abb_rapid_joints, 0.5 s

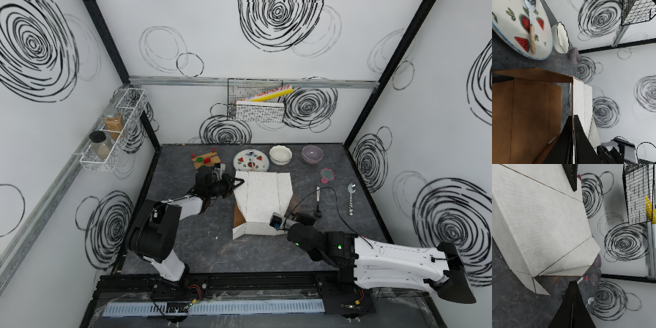R joints 71 55 36 -27 48 -25, 198 -104 189, 86 21 -47, 51 -36 78, 0. L joints -16 94 42 29 43 -65, 368 78 156, 46 -85 -27, 0 -31 95, 3. Camera -138 82 884, 64 -3 -77, -2 -100 2
T_ROB_R: MoveAbsJ [70.7,54.5,36.4,-26.8,48.2,-24.6], vmax, fine, tool0;
T_ROB_R: g_MoveTo 0.0;
T_ROB_L: MoveAbsJ [-15.9,94.0,42.1,29.3,43.0,-64.9], vmax, fine, tool0;
T_ROB_L: g_MoveTo 3.0;

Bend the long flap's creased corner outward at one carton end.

T_ROB_R: MoveAbsJ [69.4,61.5,38.7,-18.3,47.6,-27.0], vmax, fine, tool0;
T_ROB_L: g_MoveTo 0.0;
